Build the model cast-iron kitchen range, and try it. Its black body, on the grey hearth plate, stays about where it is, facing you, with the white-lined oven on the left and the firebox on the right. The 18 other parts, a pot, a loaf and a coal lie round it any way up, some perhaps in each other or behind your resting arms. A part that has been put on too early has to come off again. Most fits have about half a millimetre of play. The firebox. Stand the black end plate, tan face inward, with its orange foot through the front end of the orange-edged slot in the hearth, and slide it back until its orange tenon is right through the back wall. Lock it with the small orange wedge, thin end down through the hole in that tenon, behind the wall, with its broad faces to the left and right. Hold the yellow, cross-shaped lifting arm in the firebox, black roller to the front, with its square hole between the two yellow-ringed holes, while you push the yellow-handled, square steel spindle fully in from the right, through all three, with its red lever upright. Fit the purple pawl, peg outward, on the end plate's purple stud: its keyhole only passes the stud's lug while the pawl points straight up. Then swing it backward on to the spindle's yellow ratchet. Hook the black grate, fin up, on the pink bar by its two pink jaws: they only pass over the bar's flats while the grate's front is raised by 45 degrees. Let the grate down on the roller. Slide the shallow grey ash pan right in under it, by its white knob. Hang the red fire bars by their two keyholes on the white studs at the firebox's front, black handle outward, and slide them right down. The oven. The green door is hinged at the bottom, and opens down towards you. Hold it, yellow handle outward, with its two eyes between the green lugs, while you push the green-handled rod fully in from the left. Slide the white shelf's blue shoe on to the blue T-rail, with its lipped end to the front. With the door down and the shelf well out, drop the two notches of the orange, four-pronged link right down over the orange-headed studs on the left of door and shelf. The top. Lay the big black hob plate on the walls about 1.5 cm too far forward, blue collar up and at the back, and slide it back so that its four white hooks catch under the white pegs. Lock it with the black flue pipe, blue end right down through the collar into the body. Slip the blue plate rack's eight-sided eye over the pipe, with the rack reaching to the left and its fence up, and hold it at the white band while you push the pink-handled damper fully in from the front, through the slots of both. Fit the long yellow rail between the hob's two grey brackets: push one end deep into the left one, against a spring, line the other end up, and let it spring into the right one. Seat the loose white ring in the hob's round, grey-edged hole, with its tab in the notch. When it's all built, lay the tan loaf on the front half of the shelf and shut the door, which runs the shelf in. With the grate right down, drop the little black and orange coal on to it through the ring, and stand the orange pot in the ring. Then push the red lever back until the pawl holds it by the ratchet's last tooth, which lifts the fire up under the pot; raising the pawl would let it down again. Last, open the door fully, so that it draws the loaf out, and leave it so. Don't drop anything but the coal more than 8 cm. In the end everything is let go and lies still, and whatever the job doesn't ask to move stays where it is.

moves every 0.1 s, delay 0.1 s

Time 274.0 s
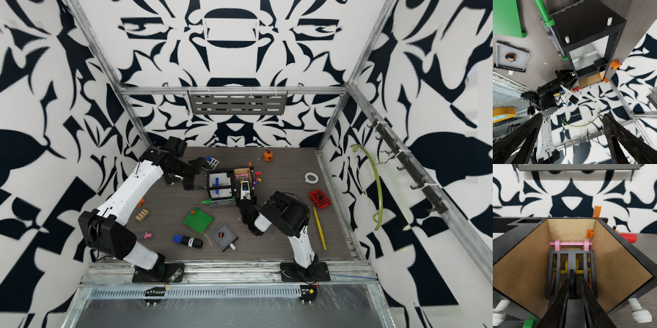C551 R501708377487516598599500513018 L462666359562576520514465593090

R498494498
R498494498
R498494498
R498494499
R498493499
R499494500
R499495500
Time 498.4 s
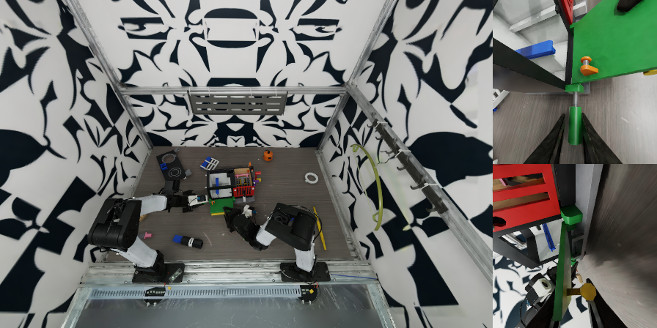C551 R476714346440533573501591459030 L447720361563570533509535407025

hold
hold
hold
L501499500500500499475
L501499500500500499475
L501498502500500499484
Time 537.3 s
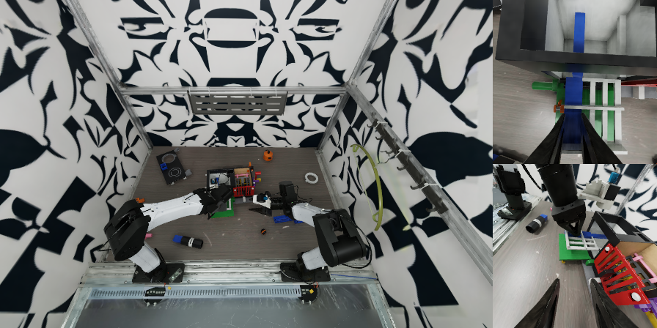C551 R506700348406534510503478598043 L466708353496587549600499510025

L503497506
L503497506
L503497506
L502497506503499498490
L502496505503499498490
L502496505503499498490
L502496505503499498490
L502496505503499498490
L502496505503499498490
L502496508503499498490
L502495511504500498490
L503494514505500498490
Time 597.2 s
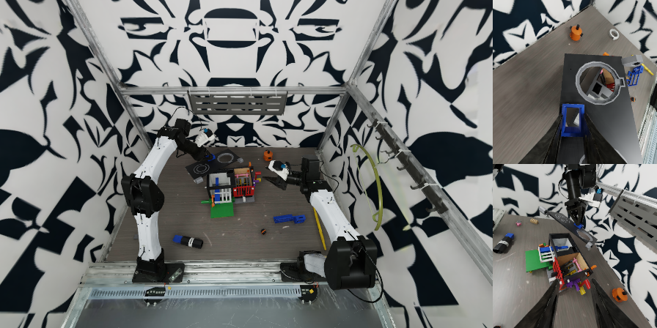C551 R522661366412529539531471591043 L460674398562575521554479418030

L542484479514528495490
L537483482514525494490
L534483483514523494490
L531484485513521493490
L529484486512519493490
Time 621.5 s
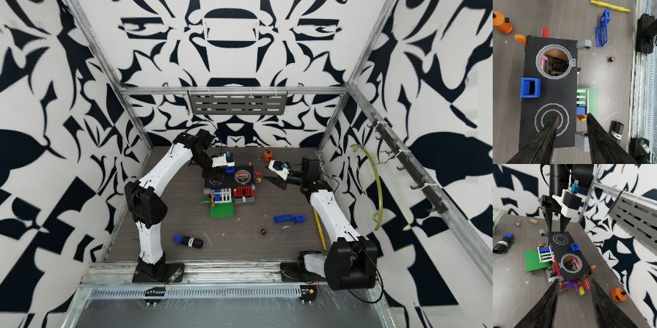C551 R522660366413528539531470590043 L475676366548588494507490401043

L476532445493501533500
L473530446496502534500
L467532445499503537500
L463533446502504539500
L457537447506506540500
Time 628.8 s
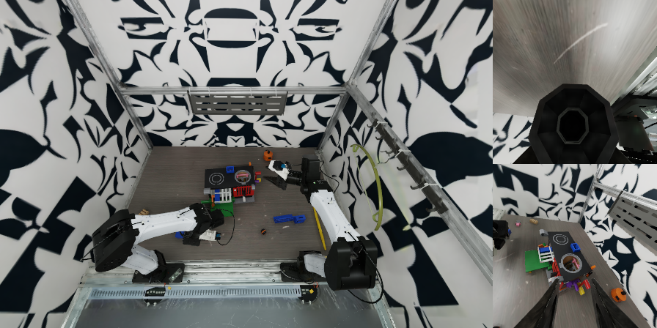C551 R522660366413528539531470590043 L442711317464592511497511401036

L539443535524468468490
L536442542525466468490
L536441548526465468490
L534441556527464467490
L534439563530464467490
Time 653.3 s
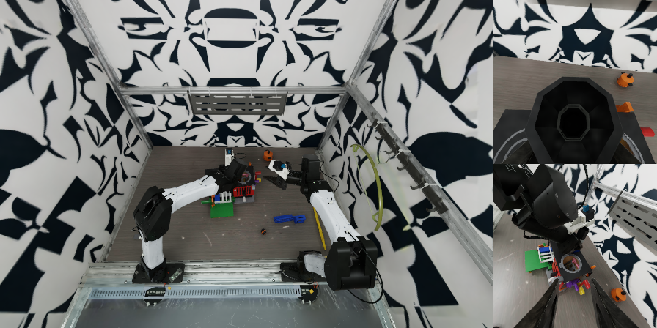C551 R522660366413528539531470590043 L481682391491551585600503509049

L503478465500498494500
L497480468498497489500
L489487470495495486500
L472499465489492483500
L460510458484490482500
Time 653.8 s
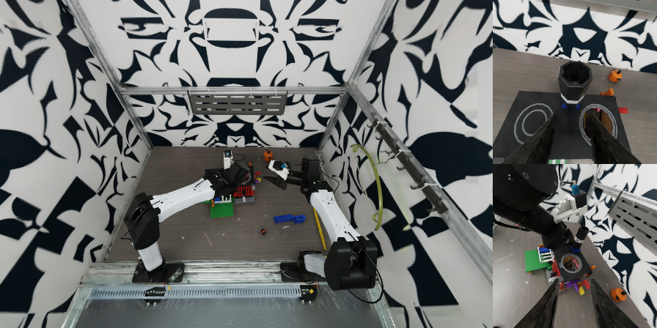C551 R522660366413528539531470590043 L482675380496554584599493509049

L443514452481487482500
L430512452480484483500
L425515452480483486500
L427520452479483490500
L431528451477483493500
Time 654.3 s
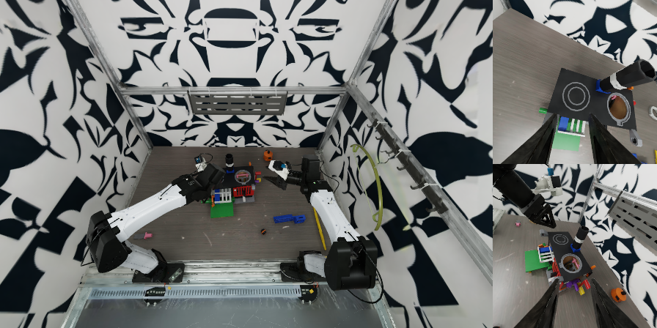C551 R522660366413528539531470590043 L459674365497569573593475528049

L432533449475483496500
L432535446474482497500
L432534444473482498500
L433533442472481498500
L436533441471481498500
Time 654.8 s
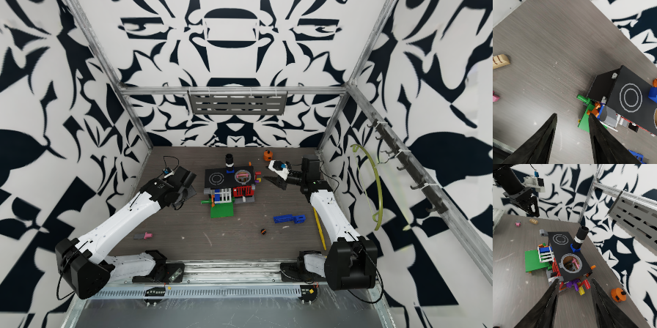C551 R522660366413528539531470590043 L432680349487585552581479554049

L440533442471480495500
L443532445472479493500
L448531452475478490500
L454530459478478488500
L459530468483479485500
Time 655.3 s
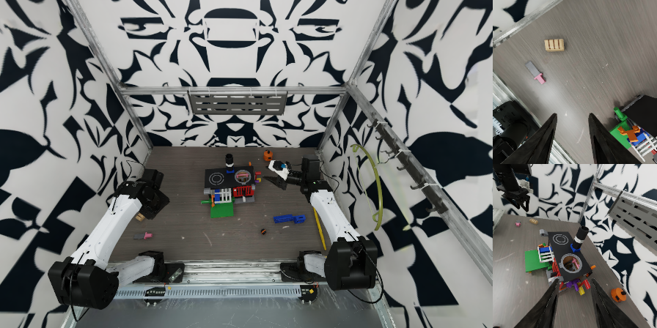C551 R522660366413528539531470590043 L405689334482596522555492583049

L463530475487481484500
L464533479491481483500
L463533483495480483500
L465533486498481485500
L468533489500483487500
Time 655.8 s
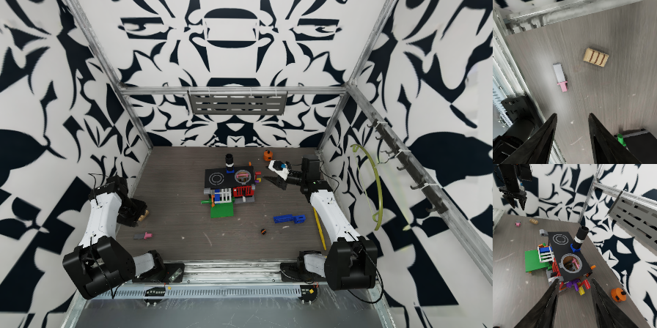C551 R522660366413528539531470590043 L385698326494600506521495598049

L475532489501487490500
L479531489502488492500
L491530487499491492500
L501529485497493491500
L507522488497497492500
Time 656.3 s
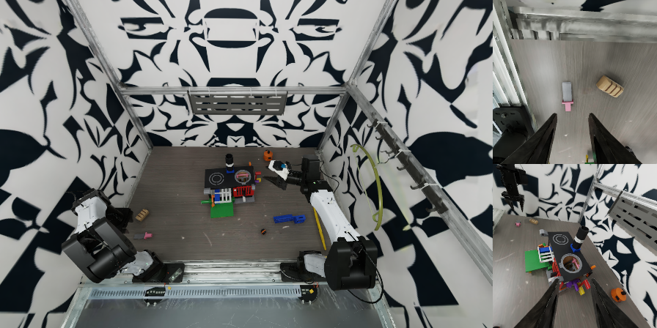C551 R522660366413528539531470590043 L373708321501600507500493600049

L509515491498499494500
L508509494498500495500
L509508494498500495500
L509508493498499495500
L509508493498499495500
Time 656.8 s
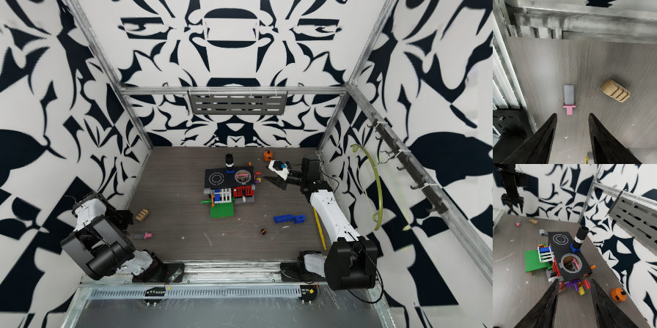C551 R522660366413528539531470590043 L372711320503600506499494600049

L508507494498499496500
L506505496498500497500
L504503497
L502501498
L502500498
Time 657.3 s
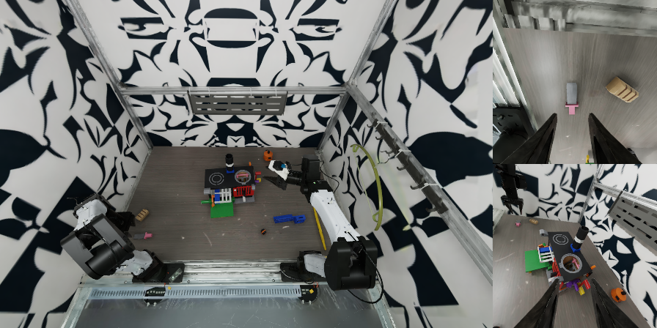C551 R522660366413528539531470590043 L374712319506600505498495600049

hold
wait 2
L500510502501499501495
L499520506502497502495
L498518507503497502500
L497518508503497502500
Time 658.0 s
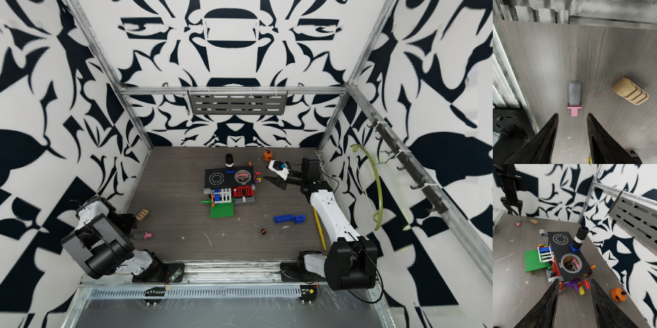C551 R522660366413528539531470590043 L376716317508600503498497600045

L496515508503498503500
L499517506501498502500
L499512506
L498510507502499502500
L497509506502499503500
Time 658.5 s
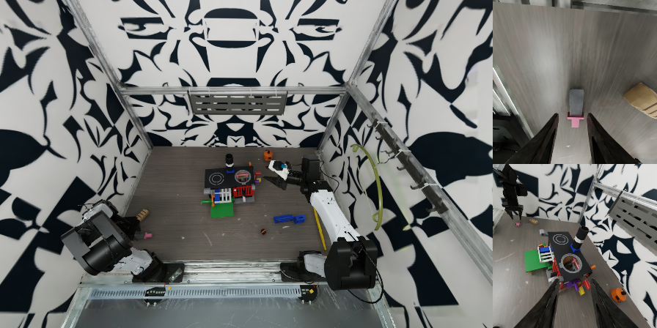C551 R522660366413528539531470590043 L377722317509600503497497600045

L498510505
L498510505
L498509505501499502500
L498509505
L498508505
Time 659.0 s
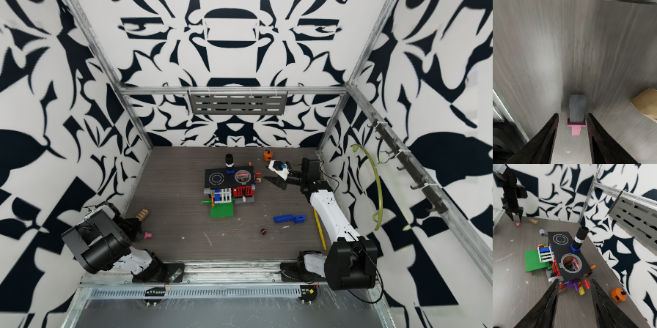C551 R522660366413528539531470590043 L377726317509600503497497600045

L498505505
L497502506
L497501506
L497501505
L497501505
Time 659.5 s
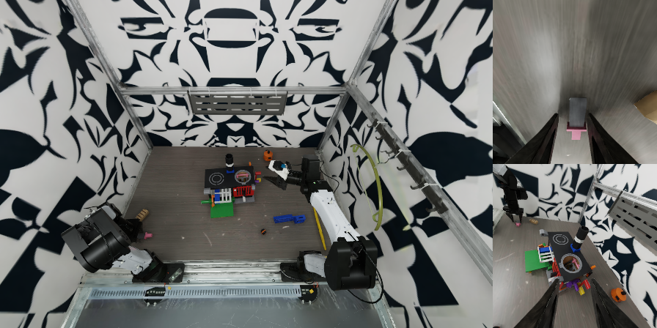C551 R522660366413528539531470590043 L378727317508600503497497600045

L498501504
L499501502
L499500501
hold
hold
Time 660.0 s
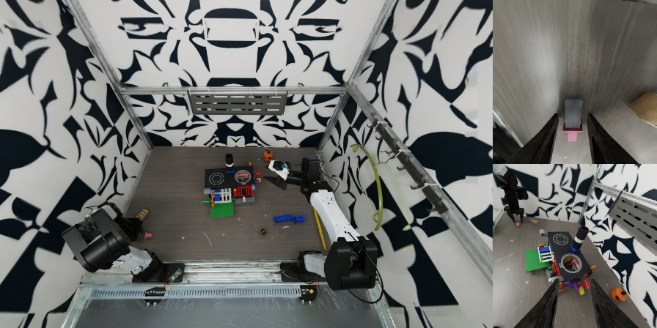C551 R522660366413528539531470590043 L377727318507600504496496600045

L500500500500500499460
L500500500500500499460
L500500500500500499476
L499499500500500500479
L499499500500500500479
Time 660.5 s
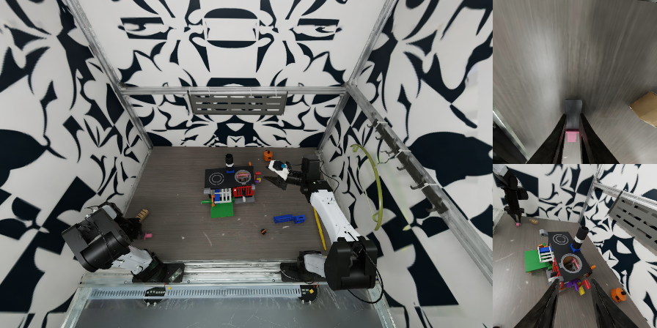C551 R522660366413528539531470590043 L377727318507600504496496600021

L499499500500501500479
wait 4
R489488506514499496493 L511487492496501495490
R477475511527497491493 L521474484493501490490
R454468509535494490500 L533462486494504486490
R438463505538492490500 L543454491498507484490
R427468501535494493500 L553449505505513483490
R425475500531498495500 L558446517511517483490
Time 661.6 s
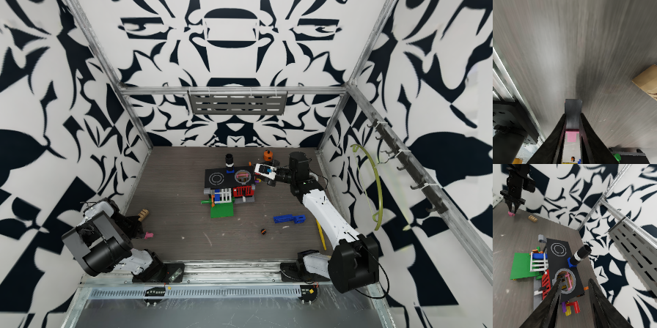C551 R505653365410525536517444581037 L384718317518598500500500600021

R425483498525503498500 L556442530520518484490
R427486498522507501500 L552438538526517485490
R430487495518512504500 L545434544532514487490
R432487494515516508500 L541430547536513488490
R435488488509520512500 L534426546539510489490
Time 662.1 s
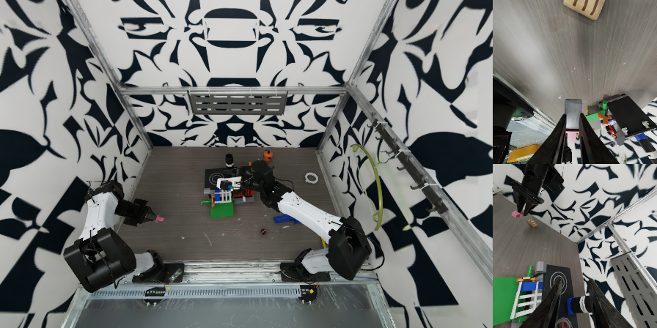C551 R472654355409521535509426567037 L401696331533592521522471593021

R438490484505523515500 L529423544541509491490
R439498475500520515500 L522425539540506494490
R439503467497516514500 L517427535539504497490
R447503477497510511500 L516446523530503498490
R454501488498507509500 L517462513522504499490
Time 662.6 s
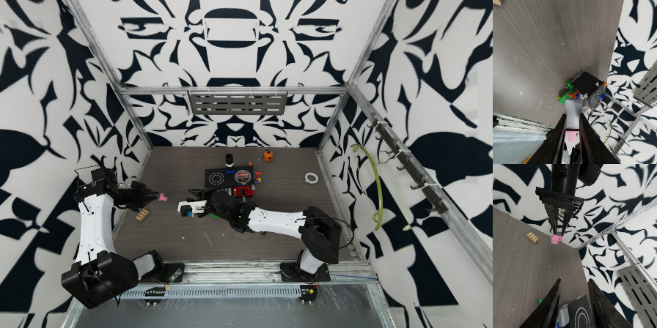C551 R443662338412516544518425564037 L409671345541574554527434570021

R474492502499506508500 L513477508514503499490
R488486508500506508500 L508485506509502499490
R497484507500505507500 L504489506507501499490
R497484505501504507500 L503491505506501499490
R497486504501503506500 L503490505507501499490
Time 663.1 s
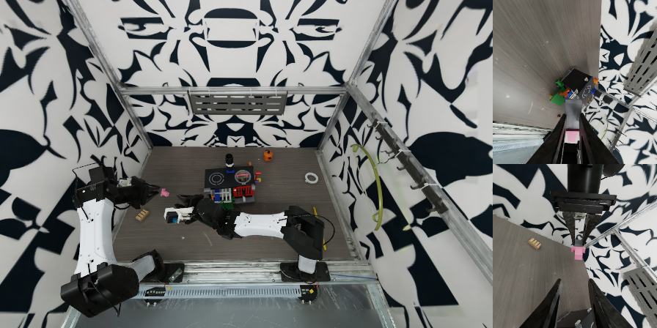C551 R435665336413515547522427564037 L412666346543568560528427563021

R497487503500503506500 L503491505506501499490
R497490502500502505500 L503492504506501500490
R498495500500501503500 L502494503504501500490
L501497501
R499502499
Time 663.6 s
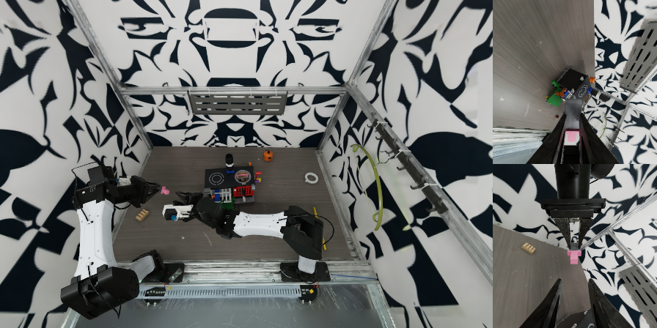C551 R434661337413510549527427563037 L413663347544564563528424558021

R499502499
hold
hold
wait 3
R494501505
R490501510
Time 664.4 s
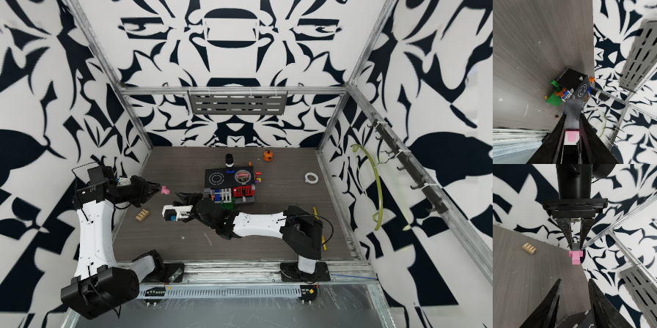C551 R434661337413510549528428563037 L413663347544564563528424558021

R487501513500501499500
R492503511
R494504509
R495505509
R495506510
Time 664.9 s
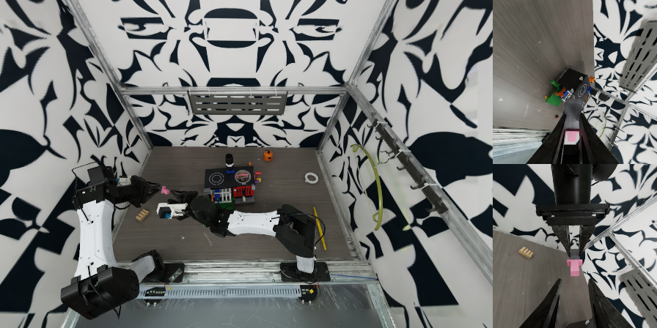C551 R429660338413508549529428563037 L413663347544564563528424558021

R495507511
R495508511500501497500
R495507511
R497506509
R500506507
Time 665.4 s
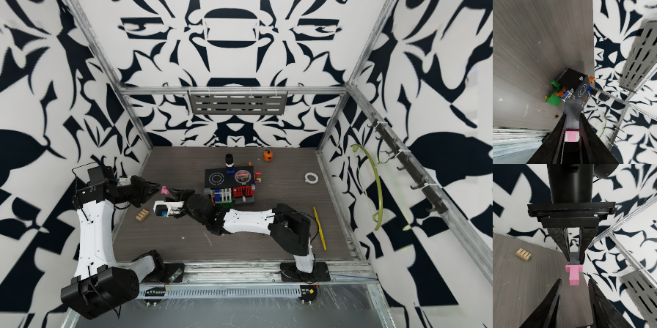C551 R426660340414508550529428563037 L413663347544564563528424558021

R502505506
R502506506
R502505506
R502505506
R501505505
R501504503
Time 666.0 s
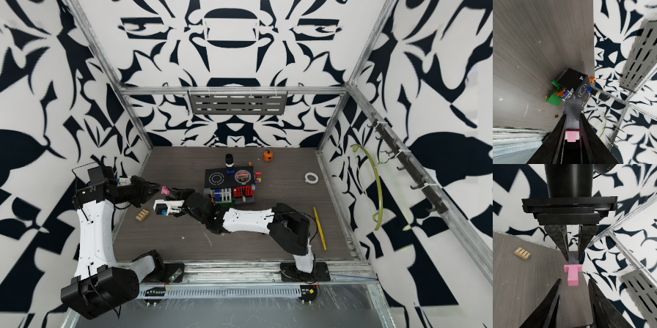C551 R426661342414509551529428563037 L413663347544564563528424558021

R500503500
hold
hold
hold
R496500501
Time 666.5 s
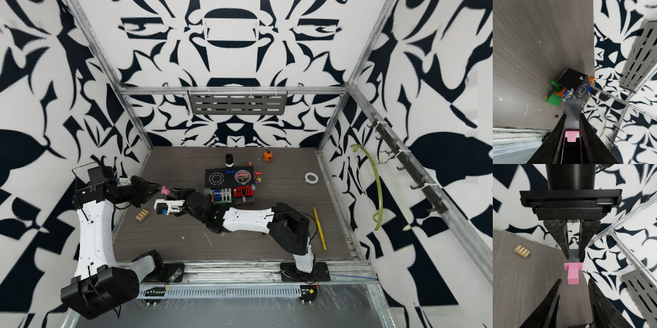C551 R426661342414510551528427562037 L413663347544564563528424558021

R494501503
R492501505
R492501505
R493500506
R493499506
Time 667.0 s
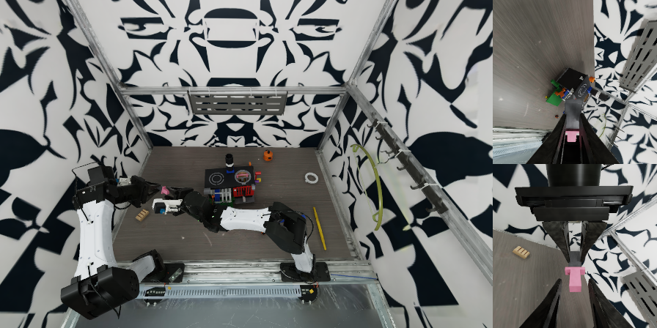C551 R423662344414510550528427562037 L413663347544564563528424558021

R495499504
R497499503
hold
hold
hold
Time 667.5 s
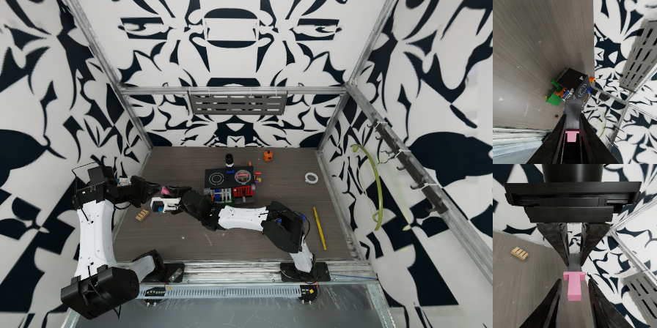C551 R422662345414511550528427562037 L413663347544564563528424558021

R498499499
R497498497
R497499497
R498499498
hold
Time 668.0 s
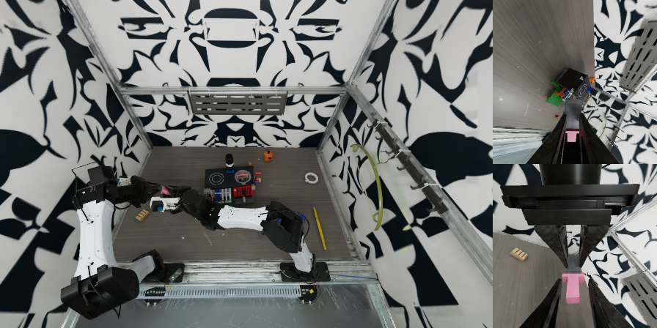C551 R421662345414510550528427562037 L413663347544564563528424558021

hold
hold
R500500499500500500463
R500500499500500500463
R500500499500500500485
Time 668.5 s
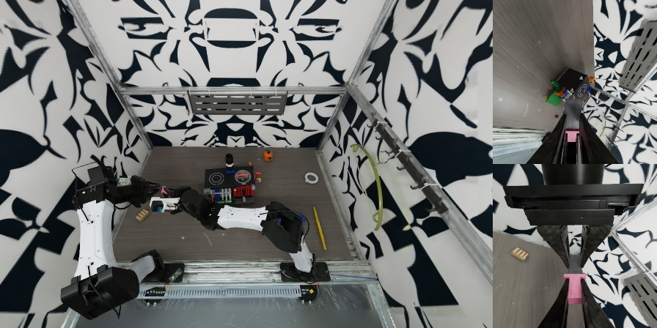C551 R421662345414511550527427563014 L413663347544564563528424558021

R501498500500501501488
R500498500500501501488
R501498500500501501488
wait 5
L500500500500500500514
L500500500500500500512
L500500500500500500511
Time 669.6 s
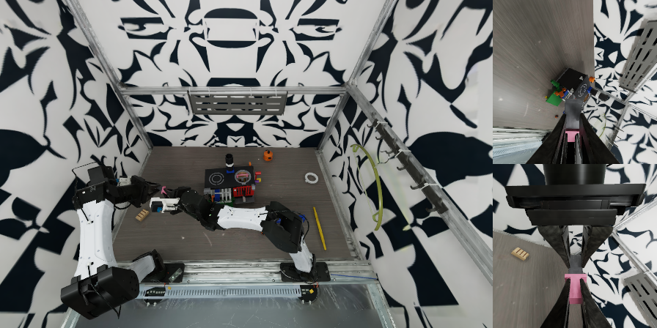C551 R421662345414511550527427563013 L413663347544564563528424558027

hold
R499499498
R499500498
R499500498
R499500498
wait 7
R518509516495510493490 L505496484498505498500
R536518532489522486490 L510493467494510496500
R557510544486530487490 L495479472501507501500
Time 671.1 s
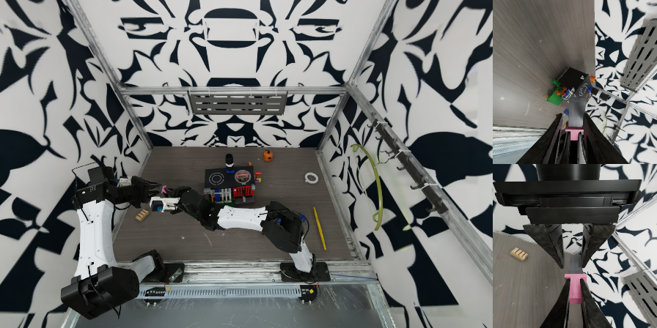C551 R422663346416513552528428563013 L414664346546565561529424559033

R573492550485535491490 L480463485509504506500
R584469551487537499490 L492465510517513511500
R587459547488537505490 L511473528521525515500
R586458540489536510490 L539489535522536516500
R583461535489534514490 L549496538525539518500
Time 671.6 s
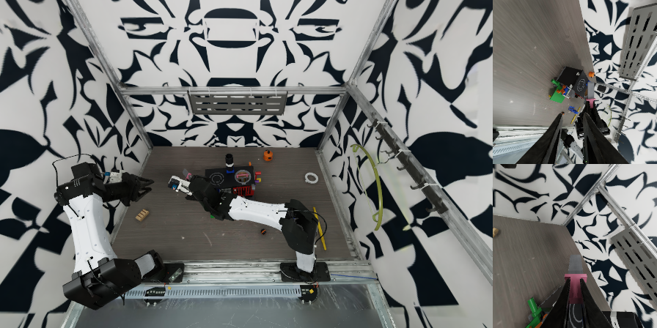C551 R446660361441528576548437561013 L412655346549562561544422544033

R582463533489533519490 L557499535529539518500
R583462532490532524490 L561505533530538518500
R583462533492531530490 L565509530531536517500
R582463533494530534490 L567510530534534516500
R581471535495528535490 L570512525536532515500
